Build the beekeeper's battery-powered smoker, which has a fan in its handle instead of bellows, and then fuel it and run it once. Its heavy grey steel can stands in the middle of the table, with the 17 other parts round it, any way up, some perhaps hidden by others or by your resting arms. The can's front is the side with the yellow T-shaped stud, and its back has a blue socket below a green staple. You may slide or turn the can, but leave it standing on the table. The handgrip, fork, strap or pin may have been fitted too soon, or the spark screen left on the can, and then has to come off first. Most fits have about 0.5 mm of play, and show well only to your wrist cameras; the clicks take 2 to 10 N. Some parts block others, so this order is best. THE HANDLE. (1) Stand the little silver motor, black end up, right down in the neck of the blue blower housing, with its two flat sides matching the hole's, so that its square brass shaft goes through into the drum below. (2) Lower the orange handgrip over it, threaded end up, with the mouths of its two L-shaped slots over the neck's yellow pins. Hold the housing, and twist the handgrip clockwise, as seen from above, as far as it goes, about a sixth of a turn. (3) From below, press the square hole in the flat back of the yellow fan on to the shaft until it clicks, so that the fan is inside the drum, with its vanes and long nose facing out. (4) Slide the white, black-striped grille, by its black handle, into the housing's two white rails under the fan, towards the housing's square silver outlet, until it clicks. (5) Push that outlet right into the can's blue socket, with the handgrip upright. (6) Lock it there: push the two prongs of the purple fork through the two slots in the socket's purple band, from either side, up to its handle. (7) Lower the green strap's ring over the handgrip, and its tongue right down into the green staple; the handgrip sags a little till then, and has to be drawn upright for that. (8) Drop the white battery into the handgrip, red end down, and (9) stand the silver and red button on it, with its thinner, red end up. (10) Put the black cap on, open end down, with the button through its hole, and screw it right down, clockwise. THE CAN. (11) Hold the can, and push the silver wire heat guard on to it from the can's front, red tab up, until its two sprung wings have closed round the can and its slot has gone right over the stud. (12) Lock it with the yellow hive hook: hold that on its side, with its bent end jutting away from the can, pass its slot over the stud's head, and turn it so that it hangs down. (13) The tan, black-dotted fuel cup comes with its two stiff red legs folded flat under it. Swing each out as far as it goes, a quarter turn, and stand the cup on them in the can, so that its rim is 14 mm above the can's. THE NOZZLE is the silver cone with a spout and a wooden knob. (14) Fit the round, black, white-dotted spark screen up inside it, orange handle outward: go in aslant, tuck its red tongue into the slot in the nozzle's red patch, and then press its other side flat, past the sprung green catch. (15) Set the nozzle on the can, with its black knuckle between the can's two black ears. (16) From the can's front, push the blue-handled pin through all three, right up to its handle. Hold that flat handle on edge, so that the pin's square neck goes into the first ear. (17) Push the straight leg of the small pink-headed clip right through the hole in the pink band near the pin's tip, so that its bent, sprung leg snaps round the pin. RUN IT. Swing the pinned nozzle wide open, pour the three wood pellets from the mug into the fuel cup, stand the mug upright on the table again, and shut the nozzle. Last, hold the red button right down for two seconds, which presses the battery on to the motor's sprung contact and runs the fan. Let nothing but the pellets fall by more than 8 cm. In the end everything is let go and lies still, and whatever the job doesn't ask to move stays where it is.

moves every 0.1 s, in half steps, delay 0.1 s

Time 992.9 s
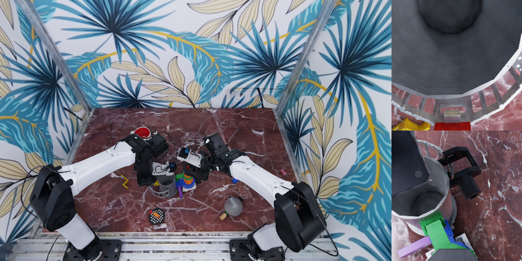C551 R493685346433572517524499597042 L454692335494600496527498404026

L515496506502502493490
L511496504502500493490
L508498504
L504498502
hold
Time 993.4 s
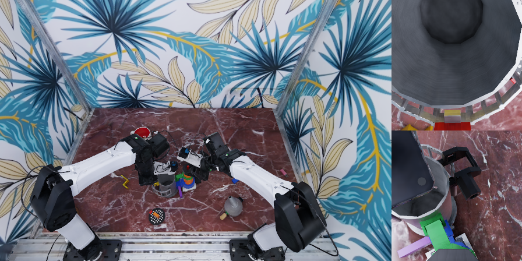C551 R493685346433572517524499597042 L456692335497600498527499404026

hold
L496498498
L493498498
L493498498
L492498496
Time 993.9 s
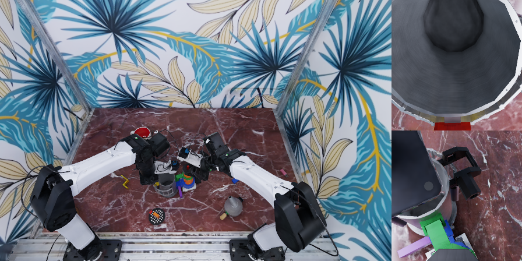C551 R493685346433572517524499597042 L458692336499600498527499404026

L492498496
L490498498
L496498498
L500498500
L506498501
L506500501
hold
L492502499498498507490
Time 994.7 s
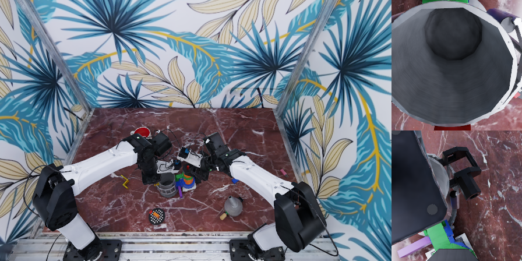C551 R493685346433572517524499597042 L460691337501600499526499404026

L490502498498498507490
L490502498498498507490
L489502496498500507490
L487502497
L487502497
L490502498
L489502496
L487502497
L487502497
L489502496
L489502496
L494502499
L500502500
L503502500
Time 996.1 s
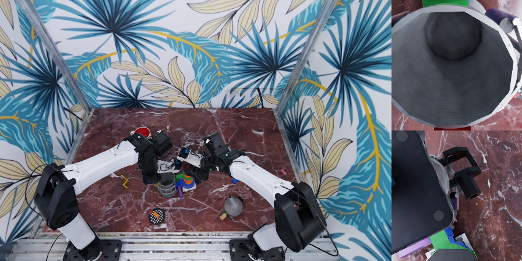C551 R493685346433572517524499597042 L461691337500600498527499404026

L507502502
L504502499
L504502499
hold
hold
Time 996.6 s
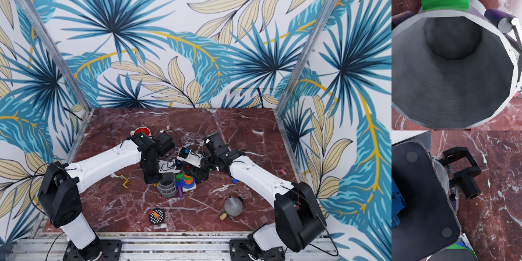C551 R493685346433572517524499597042 L461691337497600498527499404026

hold
hold
hold
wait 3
L503502500500500497515
L503502500500500497515
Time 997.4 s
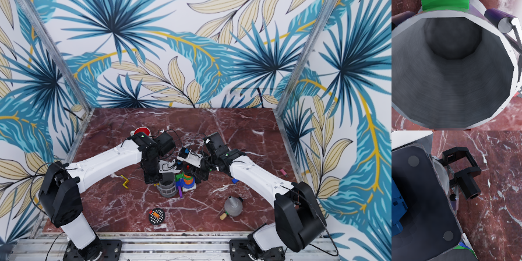C551 R493685346433572517524499597042 L461691337497600498527499404027

L502502499499500498512
L489502499
L486502499
L484500500
L484500500
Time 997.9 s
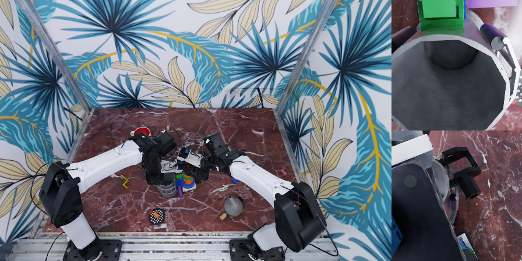C551 R493685346433572517524499597042 L464691337500600498526498403039

L484500500
L484500500
L484500500
L483500498
L483500498
L483500498
L483500498
L483500498
L484500500
L486500499
L489500499
L490500500
L491500502
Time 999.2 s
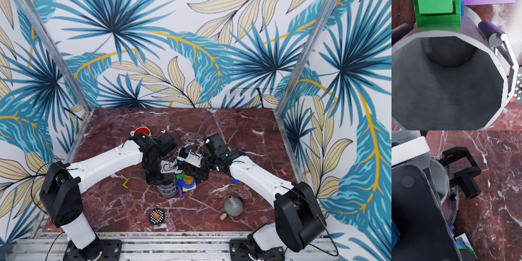C551 R493685346433572517524499597042 L463691336499600497526498403039

L491500502
L491500502
L491500502
L491500502
L494500502
L494500502
L494500502
L494500502
L494500502
L494500502
L496500501
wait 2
R499500498500500500517
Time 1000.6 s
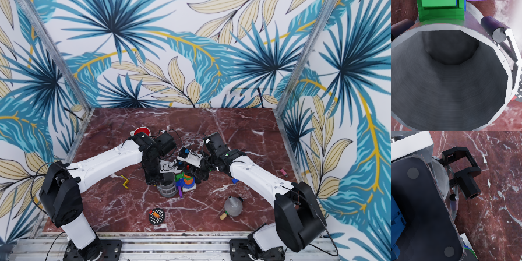C551 R493685346433572517524499597042 L462691337498600497526498404039

R499500498500500500517
R500500500500500500513
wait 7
R504494499 L499492498
R509490498 L499484498
R522476495 L499460498
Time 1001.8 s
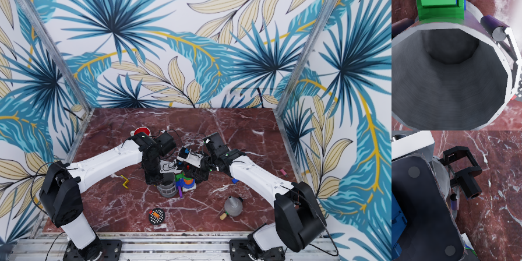C551 R493685345433573516523500597057 L462691336498600497526498404039

R533460494 L500436503503498500500
R553438493501512502500 L497424505504488499500
R568430489500522500500 L492424506505478496500
R584430483495540497500 L476452502502454496500
R594430486492556493500 L462474497499436496500
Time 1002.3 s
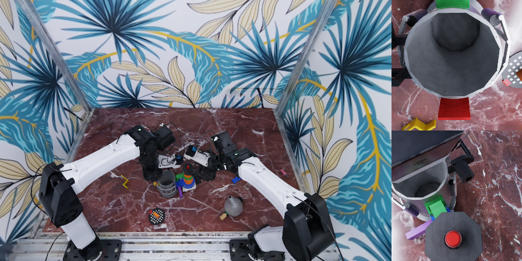C551 R501679344434573520530501595057 L461682337497600498531499405039

R604432488487572490500 L455500498499420496500
R611436490486584489500 L452520495498410494500
R614438495483590488500 L456532500499404493500
R619442494483592488500 L461532506502402490500
R617444492483592488500 L466530512504400489500
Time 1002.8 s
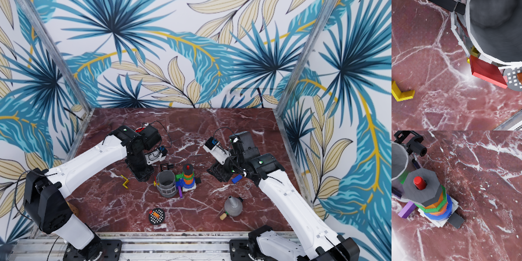C551 R519666341452578540567504574057 L449684336497600496572499431039

R615448489483588488500 L469530512507400489500
R608452487486582489500 L467530514507400489500
R602454487488578489500 L467532514507400489500
R594460486490570490500 L467532516507400489500
R587460486492564491500 L467532516507400489500
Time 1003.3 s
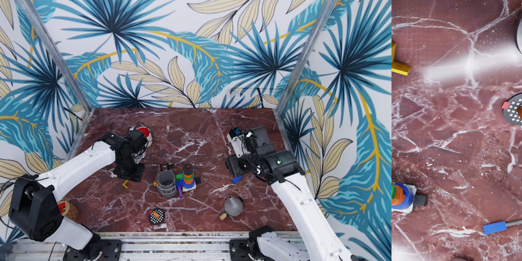C551 R537657340479585549594504534057 L440691336501600497599498484039

R576468490494556492500 L467532516507402489500
R565472491494548492500 L464530516507402492500
R551478493497536493500 L467528516507406492500
R539480494499528493500 L467528516507410492500
R529484497502518496500 L471526515507418492500
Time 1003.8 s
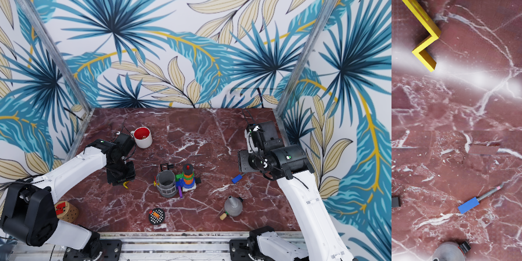C551 R547653339496588547600501507057 L431698337505600499591496542039

R523484500505514496500 L473524514507424492500
R518484503506510498500 L479520515506434495500
R514484504506508498500 L480518514506442495500
R514484504506506498500 L487518513506454495500
R511484504506506498500 L490520510505464496500
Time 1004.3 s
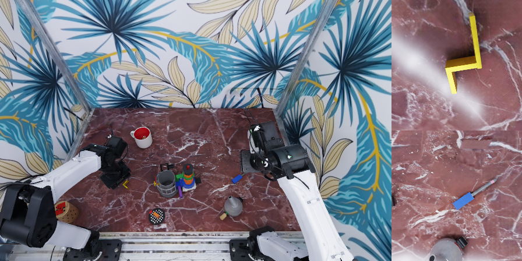C551 R549653338498589546600501503057 L425703338506600503568494573039

R511482504507506497500 L498520510505476496500
R511482504507506497500 L502520512505486496500
R512482506507506497500 L502518509503492497500
R512482506507506497500 L503516507502494499500
R509482505507504497500 L502514506
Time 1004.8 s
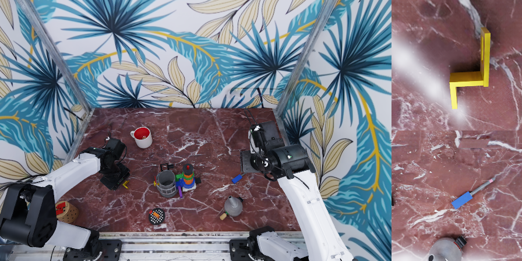C551 R549653338499589545600500502057 L424706339506600505557492581039

R509482505506504498500 L503512503
R509482505507504499500 L503512500
R509482505507504499500 L502512499
R509484505507504499500 L502512499
R509482505509504498500 L500512497
R507482505507504499500 L500512497
R507484505507504499500 L500512497
R507482505507504499500 L502510499
R508484504507504499500 L502510499
R507482505507504499500 L502510499
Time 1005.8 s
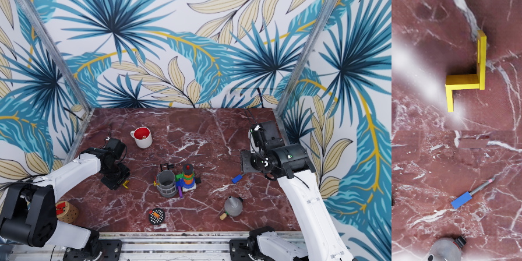C551 R549653338499589545600500501057 L424706340507600507556491582039

R507482505507504499500 L502508499
R507482505509504498500 L502508499
R508482504509504498500 L502508499
R509482505507504499500 L502508499
R509482505509504498500 L502508499
R507482505509504498500 L502506499
R507484505509504498500
R509484505507504499500
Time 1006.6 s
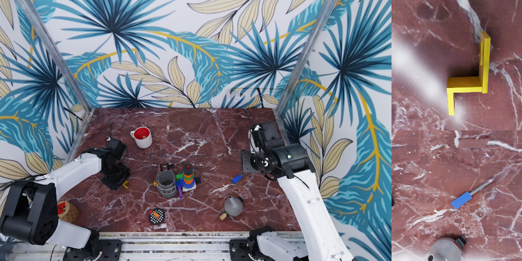C551 R549653338499589545600500501057 L424707339506600506556492583039

R509484505507504497500
R509482505509504498500
R508482504509504498500
R509482505509504498500
R508482504509504498500
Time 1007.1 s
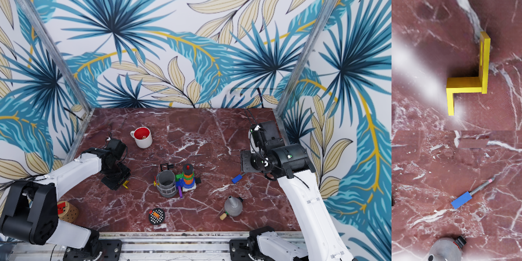C551 R549653338499589545600500501057 L424707340506600506555492583039

R509482505509504498500
R509482505509504498500
R509482505509504498500
R507482505509504498500
R507482505509502498500
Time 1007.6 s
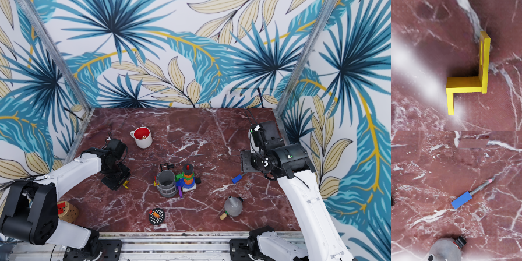C551 R549653338499589545600500501057 L424707339506600506555492583039

R507484505507502499500
R507484505507504499500
R507484505507502499500
R507484505507502499500
R507484505507502499500
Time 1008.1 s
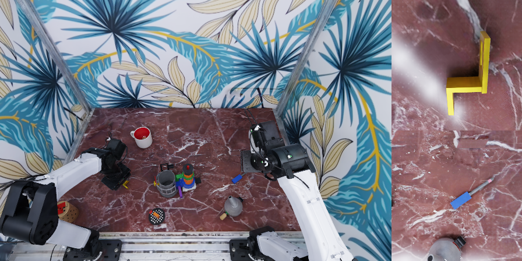C551 R549653338500589545600500501057 L424707339506600506555492583039

R507484505507502499500
R507484505507502499500
R505486503506502498500
R504490502
R504494502
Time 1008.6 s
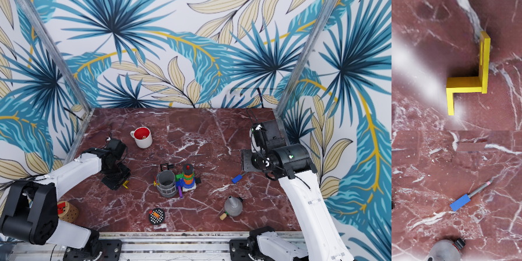C551 R550651338500588547600500500057 L424707339506600506555492583039

R501496502
hold
hold
L497508500499500498481
L497518500499498498481
L497526500499498498489
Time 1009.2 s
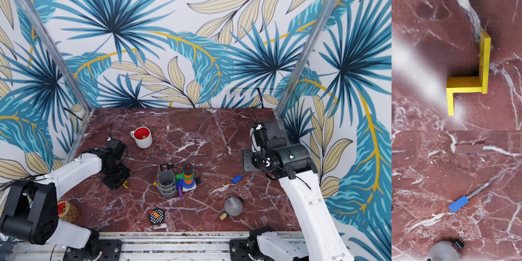C551 R550651338501588548600499500057 L424708339507600505555492583027

L497528503
L499524508
L499520511
L499516511
L499516511
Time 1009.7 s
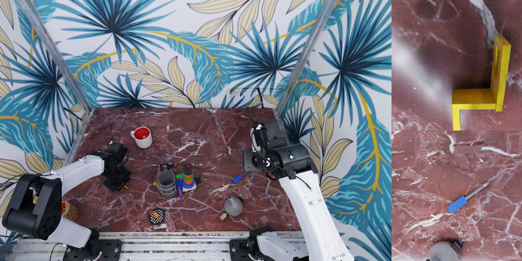C551 R551651338501588548600499499057 L424713338507600504555493583021

L499516508
L499518508
L498512507
L498506507
L498500507
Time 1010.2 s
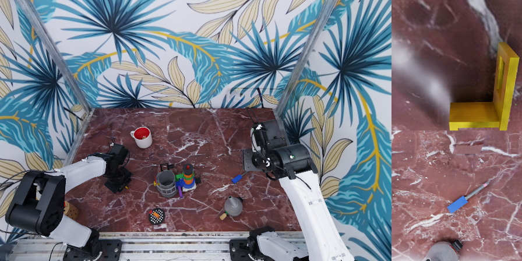C551 R551651338501588548600499499057 L424716339507600504555493583021

L498500504
L498500504
L498500504
L497500503
L497500503
L497500503
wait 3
L498506501
L501512502
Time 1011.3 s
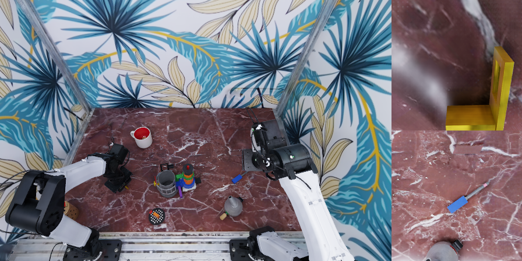C551 R551651338501588548600499499057 L424716340507600505555492583021

L501510502
L501506502
hold
hold
hold
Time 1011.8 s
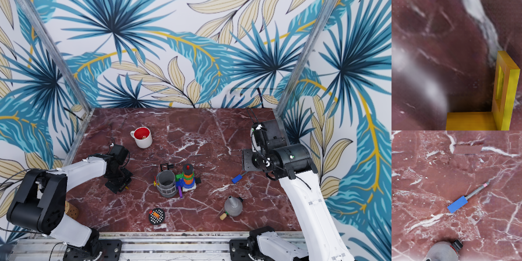C551 R551651338501588548600499499057 L424718340507600505555492583021

L500500500500502500479
L500500500500502500479
L500500500500502500493
hold
hold
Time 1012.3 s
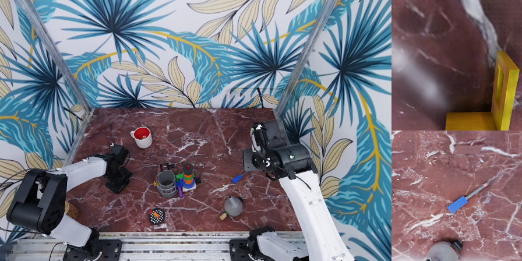C551 R551651338501588548600499499057 L424718340507600505555492583004

hold
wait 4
R489506499503494497500 L500492500
R478512495508486494500 L500482500
R452528492515472483500 L505460496500504500497
R437546486518460475500 L508438494498506501497
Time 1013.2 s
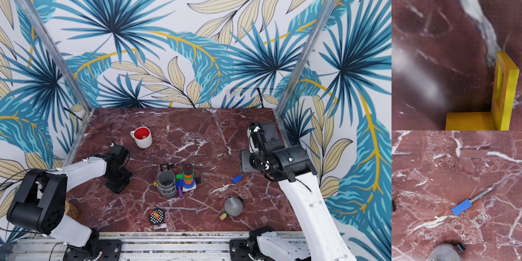C551 R547651338499586551600498506057 L424718339507600504555492583004

R417556490525450464500 L529410485501522502497
R412558496531446459500 L546396478501538502497
R406556501537442457500 L567402459498556504497
R406554504543442458500 L574414442495566507497
R404550506546440458500 L567442433495568509497
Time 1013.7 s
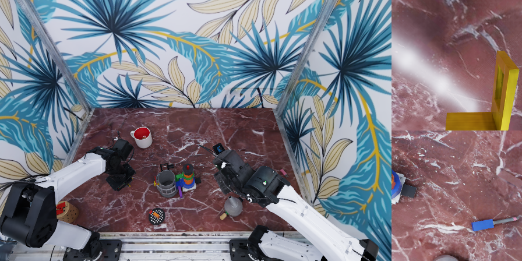C551 R529662332492580559588478542057 L430705337508600504568492573004

R400548507546438458500 L557460433496566511497
R397548506546438458500 L543478445498556510497
R393550504544436459500 L537488457502550509497
R396548502543438460500 L532490476505538506497
R399542502541438464500 L530492486505528503497
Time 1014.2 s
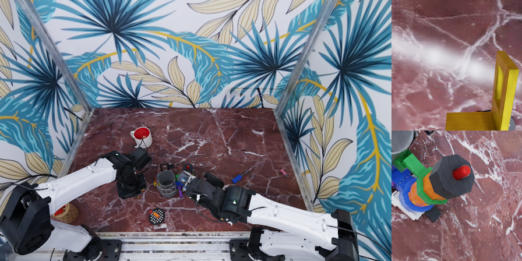C551 R505675329479567571548444567057 L444700324504600496593498537004

R406536501539444469500 L524492498505516503497
R415534500536448471500 L522492505505508503497
R425530499531454475500 L519490511505504503497
R433528497527458476500 L517486515507502502497
R443526497524464478500 L513486516508500501497
